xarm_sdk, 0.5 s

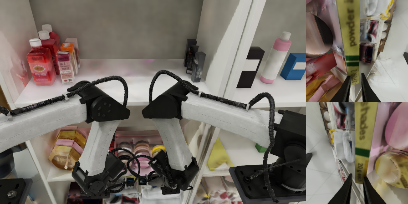R 263 -133 8, 56 0 -83, 83 1 56, 23. L 264 113 12, 57 1 -82, -82 3 -57, 23. Camera -230 13 769, 79 -11 -60, -10 -99 5
right.set_servo_cartesian([262.9, -133.1, 8.2, 145.6, 0.5, 90.5])
right.set_gripper_position(211)
left.set_servo_cartesian([264.3, 113.3, 11.6, -145.1, 1.3, -91.1])
left.set_gripper_position(204)

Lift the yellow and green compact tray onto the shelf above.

right.set_servo_cartesian([266.1, -131.9, 8.8, 145.1, 0.0, 89.4])
right.set_gripper_position(0)
left.set_servo_cartesian([266.9, 113.2, 10.3, -145.7, 0.6, -91.9])
left.set_gripper_position(43)
